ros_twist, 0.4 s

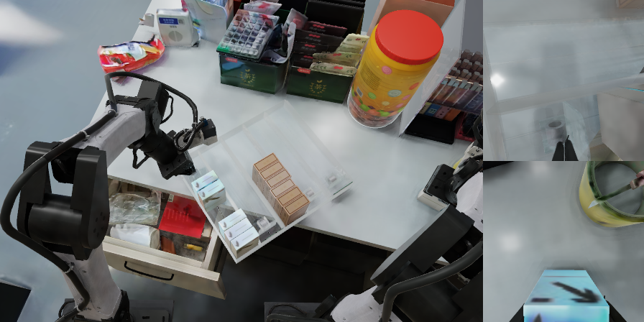R 279 -471 82, 35 -21 -92, -51 -86 0, 53. L 333 81 44, -7 -45 -89, -86 -42 28, 0. Camera -21 -42 860, 42 1 -91, 2 -100 0

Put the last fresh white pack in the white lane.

right_twist: {linear: {x: 0.000, y: 0.020, z: 0.195}, angular: {x: -0.10, y: -0.08, z: -0.04}}
right_gripper: {position: 0.043}
left_twist: {linear: {x: 0.000, y: 0.000, z: 0.000}, angular: {x: 0.00, y: 0.00, z: 0.00}}
left_gripper: {position: 0.000}
